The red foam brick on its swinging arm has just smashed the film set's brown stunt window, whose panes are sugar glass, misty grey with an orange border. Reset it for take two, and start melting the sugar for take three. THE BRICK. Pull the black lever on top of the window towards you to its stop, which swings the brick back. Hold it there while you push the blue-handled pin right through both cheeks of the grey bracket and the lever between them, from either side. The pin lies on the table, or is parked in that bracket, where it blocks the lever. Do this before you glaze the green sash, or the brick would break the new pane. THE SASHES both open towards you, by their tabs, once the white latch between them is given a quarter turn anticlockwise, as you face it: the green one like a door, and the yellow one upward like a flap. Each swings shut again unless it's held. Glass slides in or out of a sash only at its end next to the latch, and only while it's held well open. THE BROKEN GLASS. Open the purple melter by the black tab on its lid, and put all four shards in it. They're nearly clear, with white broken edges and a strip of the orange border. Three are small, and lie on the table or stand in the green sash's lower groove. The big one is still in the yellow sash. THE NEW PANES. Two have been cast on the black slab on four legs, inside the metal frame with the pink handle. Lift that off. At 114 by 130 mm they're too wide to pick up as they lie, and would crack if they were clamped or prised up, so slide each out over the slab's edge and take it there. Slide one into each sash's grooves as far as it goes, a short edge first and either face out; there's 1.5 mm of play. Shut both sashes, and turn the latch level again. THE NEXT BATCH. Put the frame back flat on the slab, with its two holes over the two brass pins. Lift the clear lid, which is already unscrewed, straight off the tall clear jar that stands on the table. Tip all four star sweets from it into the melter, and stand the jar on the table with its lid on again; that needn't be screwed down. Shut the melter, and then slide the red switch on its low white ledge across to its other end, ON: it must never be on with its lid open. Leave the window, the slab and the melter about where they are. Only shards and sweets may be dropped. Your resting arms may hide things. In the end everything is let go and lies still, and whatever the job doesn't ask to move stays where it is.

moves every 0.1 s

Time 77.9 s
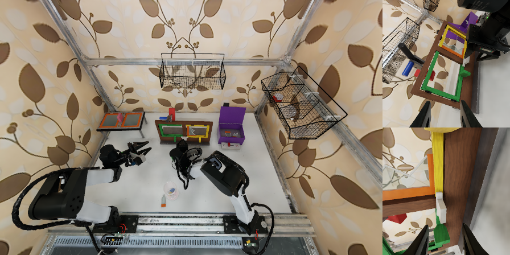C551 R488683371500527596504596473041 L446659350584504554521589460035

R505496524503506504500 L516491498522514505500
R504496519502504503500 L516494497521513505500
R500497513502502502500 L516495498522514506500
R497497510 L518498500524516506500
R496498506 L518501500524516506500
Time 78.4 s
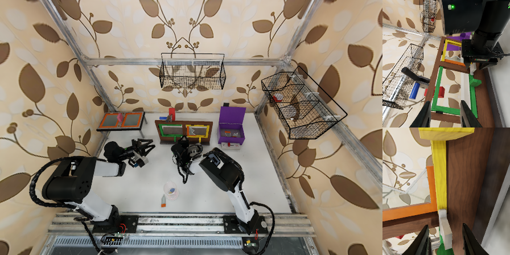C551 R489684377504525597500597475041 L452657351592498540510598482035

R497497504 L518502498523515506500
R498495503 L516501497521514505500
R498495503 L514501497519512504500
R498496503 L512503498516511504500
R498496503 L512505498514510504500
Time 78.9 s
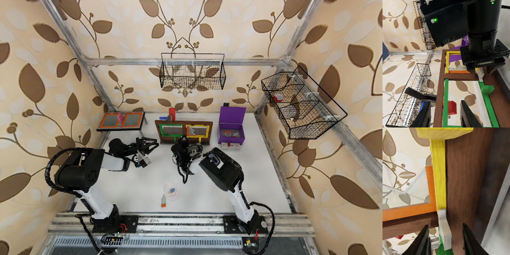C551 R489684377504525597500597475041 L457657351596495526504600506035

R498496503 L511505498514510504500
R498496503 L510506498511509503500
R498496503501501500495 L507507498506506502500
R498497503501501500495 L504507498502504501500
R500499501500501500494 L503506498500503501500
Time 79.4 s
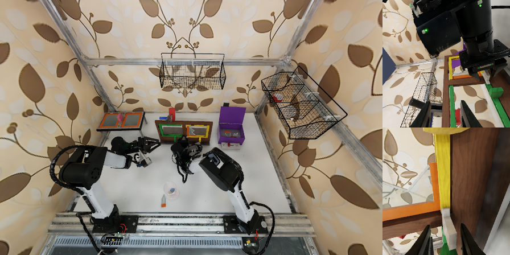C551 R489683378503524597499597476036 L459657351598495519502598519035

R501500500500501499494 L502506499
R501501500500501499494 L502506500498502501500
R501500500500501499494 L502506500497502501500
R501500500500501499494 L502506500497502500500
R501501500500501499494 L502506500497502500500
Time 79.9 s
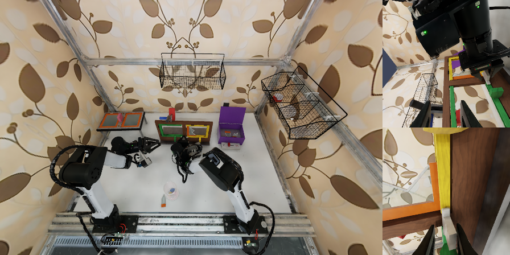C551 R489683378503524597499597476025 L459657351598495518501598521035

R501501500500501499494 L502505500497502500500
R501501500500501499494 L502506501496502500500
R501500500500501499494 L502506501495502500500
R501499500500501500494 L502506501495501500500
R501498500500501500494 L502506500495501500500
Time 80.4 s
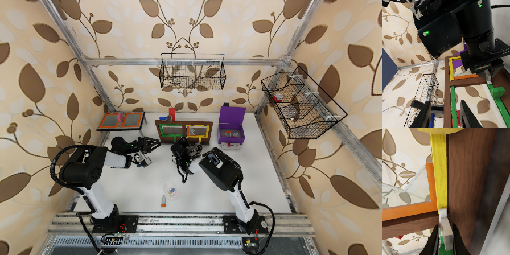C551 R489684378503525597500597475014 L459657351598495518501598522035

R501497500500501500495 L502507500495501500500
R501496501501501500495 L502507500495502500500
R501496501501501500495 L502507500495502500500
R501496501501501500495 L502507500495502500500
R501496501500497481507 L502507500495502500500
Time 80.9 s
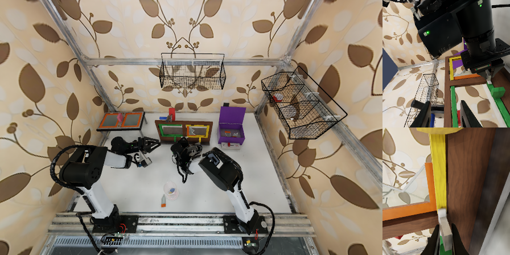C551 R489684378503525597501597475013 L459657351598495518502598522035

R501496501499492462500 L502507500495502500500
R501496501499488446500 L502507500495501500500
R501496501498486437500 L502507500495501500500
R501496501498485433500 L502507500495501500500
R500495501498484431500 L502507500495502500500
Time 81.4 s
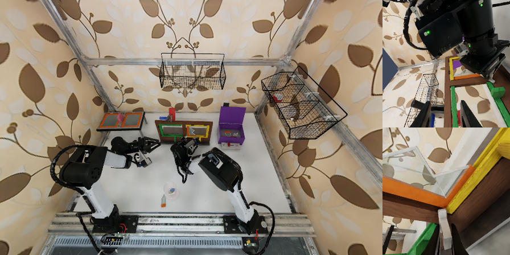C551 R489684378504525597561576478012 L459657351598495518502598522035

R500495501498484431500 L502507500495502500500
R500495501498484431500 L502506500495502500500
R500495501498484431507 L502505500496501500500
R499495501498484431500 L502504500496501500500
R499495501499488450500 L501504500496501500500
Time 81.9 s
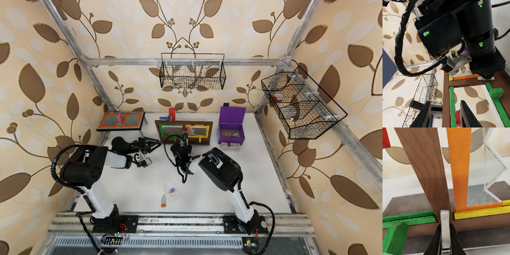C551 R489685377504525597600506494009 L459657351598495518502598520035

R499495501500493469507 L501504500496501500500
R499495501500496485500 L501504500496501500500
R499495501501498491500 L501504500496501500500
R499495501501498492500 L501504500496501500500
R499495501501498492500 L501504500497501500500
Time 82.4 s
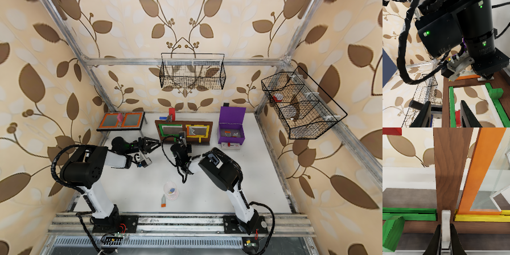C551 R489685377504525597600493498010 L459657351598495517502598520035

R499495501501498492500 L501504501
R499495501501498492500 L501503501
R499495501501498492500 L501502501
R499495501501498492500
R499495501501498493500
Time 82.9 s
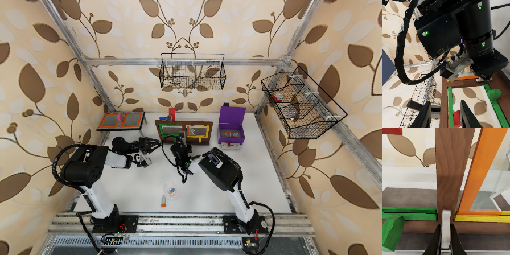C551 R489685377504525597600492498010 L460658351598495517502598518035

R499495501501498493500
R499495501501499495500
R499495501501499495500
R499495501501499495500
R499495501501499495526
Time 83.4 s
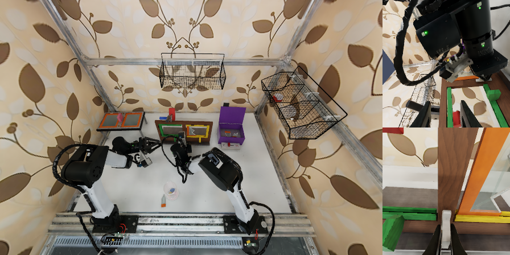C551 R489685378504525597599489499015 L460658351598495517502598518035

R499495501501499495526
R499496501501500499516
R499496501
R499497500501501504500
R500498500501501504500
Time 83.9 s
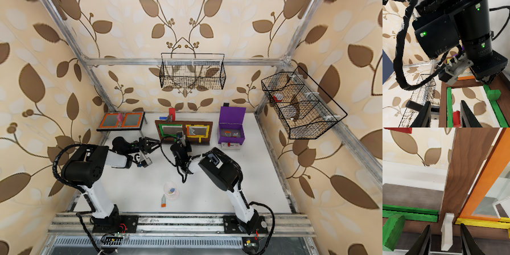C551 R488684378504524597598482501036 L460658351598495517502598518035

R500498500500501504500
R500499500500501505500
R500496485500501505500
R499493471500501505500
R514491466500502506505
R525485467501503510505
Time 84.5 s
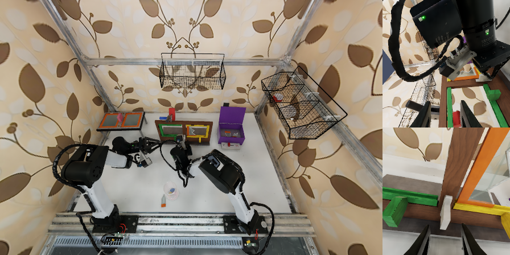C551 R490685371503526596598479503039 L460658351598495517502598518035

R539481479502505514500
R545482488502505516500
R544486494502505516500
R543489496501503516500
R539490497502502517500
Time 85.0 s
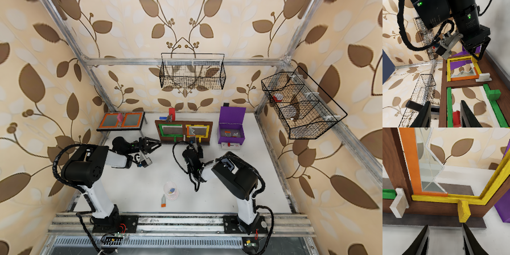C551 R508682367507527596599486497040 L460658351598495517502598518035

R528491497502500515500
R514493507502500513500
R502496515502498511500
R498499521502498510500
R497502526501499509500
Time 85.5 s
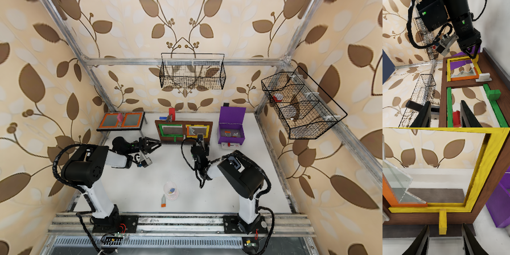C551 R514681372507525596600494495040 L460658351598495517502598518035

R496506521500499507500
R495506515500498506500
R496504507499498505495
R496503503499498505495
R497502501500499505494
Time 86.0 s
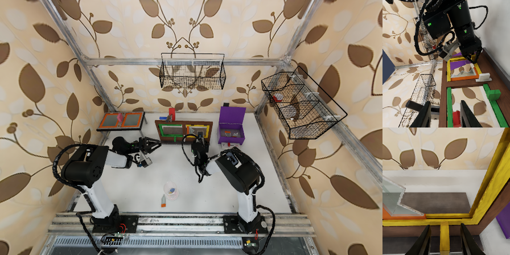C551 R514682377505525597600495496035 L460658351598495517502598518035

R497502500500499505494
R498502500500500505494
R498502500499500505494
R498503500499500505494
R498503500499500505494
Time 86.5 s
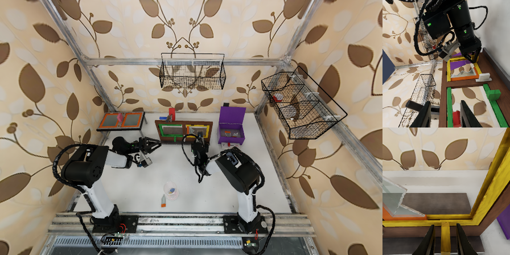C551 R514682377505525597600496496025 L460658351598495517502598518035

R498503499499500504494
R498503499499500504494
R499503499499500504494
R499503499499500504494
R499503499499500504494
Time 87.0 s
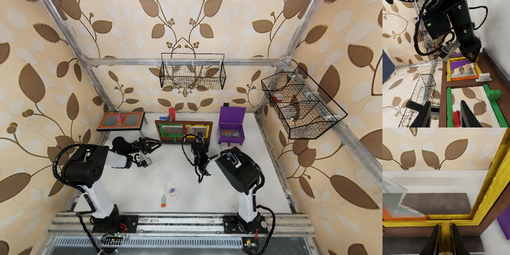C551 R514682377505525597600496496014 L460658351598495517502598518035

R498503499499500504495
R498503499499500504495
R499503499499500504495
R499503499499500504495
R498503499499500504495
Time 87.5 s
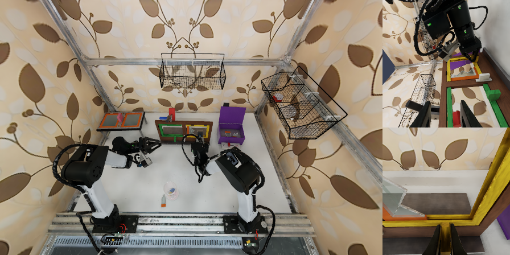C551 R514682377505525597600496496011 L460658351598495517502598518035

R498500487493500504507 L513500507500500500505
R497497475486500505500 L526499514500500500505
R499497472484500504500 L528500515
R500493465481501504500 L530501520
R500488462480502503500 L530502524500496501500
